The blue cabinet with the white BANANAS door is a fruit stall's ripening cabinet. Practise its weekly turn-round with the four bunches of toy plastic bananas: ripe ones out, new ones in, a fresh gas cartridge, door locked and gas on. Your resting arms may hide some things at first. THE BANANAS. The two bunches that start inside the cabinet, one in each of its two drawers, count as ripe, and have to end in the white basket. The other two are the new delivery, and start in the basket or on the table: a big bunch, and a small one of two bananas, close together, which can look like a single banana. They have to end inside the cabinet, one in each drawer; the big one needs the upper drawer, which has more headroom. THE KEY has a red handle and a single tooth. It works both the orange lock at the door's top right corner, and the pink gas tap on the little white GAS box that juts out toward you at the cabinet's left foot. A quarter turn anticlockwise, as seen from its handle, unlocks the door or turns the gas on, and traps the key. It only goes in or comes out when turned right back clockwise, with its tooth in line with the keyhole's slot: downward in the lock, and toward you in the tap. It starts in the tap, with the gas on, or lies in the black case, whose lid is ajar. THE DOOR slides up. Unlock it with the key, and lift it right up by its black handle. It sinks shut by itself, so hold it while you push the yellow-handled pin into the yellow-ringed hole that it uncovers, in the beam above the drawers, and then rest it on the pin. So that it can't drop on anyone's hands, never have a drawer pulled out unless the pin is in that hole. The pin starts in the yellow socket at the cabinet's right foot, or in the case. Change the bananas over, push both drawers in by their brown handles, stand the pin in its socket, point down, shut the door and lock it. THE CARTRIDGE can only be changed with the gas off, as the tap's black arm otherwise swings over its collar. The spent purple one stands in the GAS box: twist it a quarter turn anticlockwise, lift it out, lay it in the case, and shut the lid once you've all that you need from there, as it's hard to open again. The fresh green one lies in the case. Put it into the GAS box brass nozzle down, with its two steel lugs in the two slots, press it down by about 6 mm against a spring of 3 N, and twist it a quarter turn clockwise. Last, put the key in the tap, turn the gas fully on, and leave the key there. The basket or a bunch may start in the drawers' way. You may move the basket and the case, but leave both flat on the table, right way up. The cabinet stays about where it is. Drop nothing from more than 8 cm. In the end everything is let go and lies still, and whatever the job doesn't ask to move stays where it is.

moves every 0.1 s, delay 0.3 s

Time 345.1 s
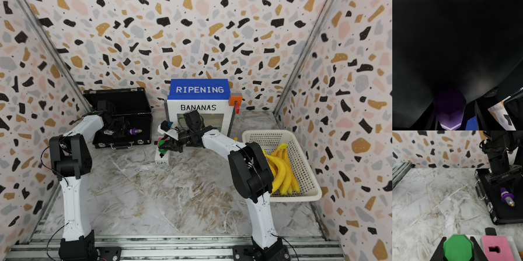C550 R457666360408538495496502600029 L416696411536584541489461591046

R498499504 L481455496506497503500
R498499502 L479441502513496505500
R499499502 L478436505516496506500
L476432511521494509500
L475433518524492512500
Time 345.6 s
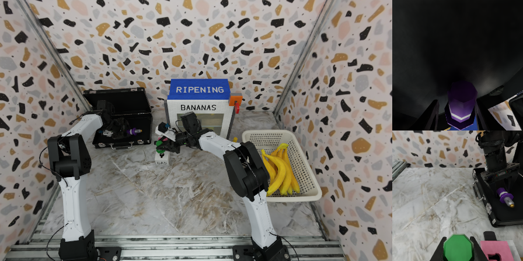C550 R454669362407538498498500600029 L417694407536586536488465593046

L474435520526490513500
L473433522529488514500
L474430524530488514500
L476425525532488514500
L477422526533488514500
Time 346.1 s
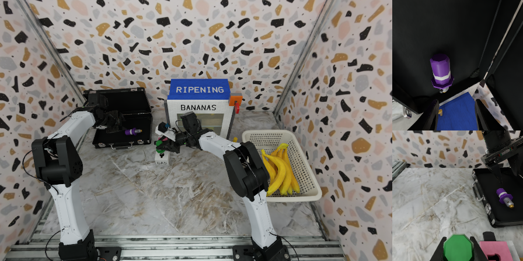C550 R454669362407537498498500600029 L414678408528581551488450586046

L476422524533488514500
L475420523533488514500
L477433519527490511500
L477434516526490511500
L479443512522491509500
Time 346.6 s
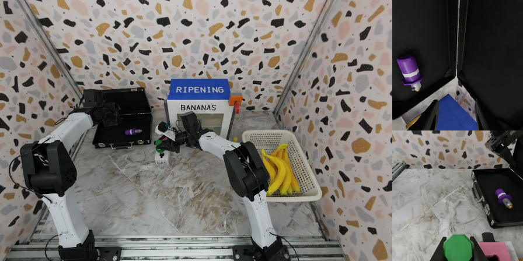C550 R454669363407537499498500600029 L411663415513568572489429569046

L479442510522491510500
L480440510522492510500
L480438509522492510500
L481439507521493509500
L482444505520494508500
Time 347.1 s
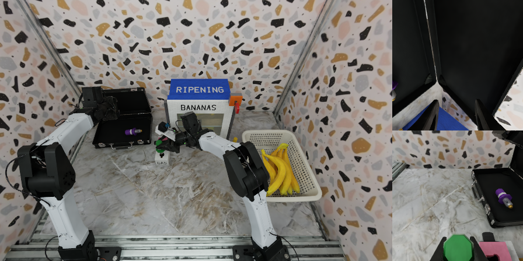C550 R454669363407537499498500600029 L408653420503556583490418556046

L482446504518494507500
L483449503518494507500
L484449503517494507500
L484449502517495507500
L484448502517495507500
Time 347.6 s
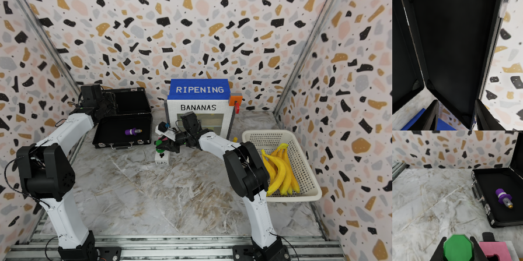C550 R454669363407537499498500600029 L407647422497548588493412548046

L484450501516495506500
L484452500515495506500
L485454499514496505500
L485455499514496505500
L486456498513496504500
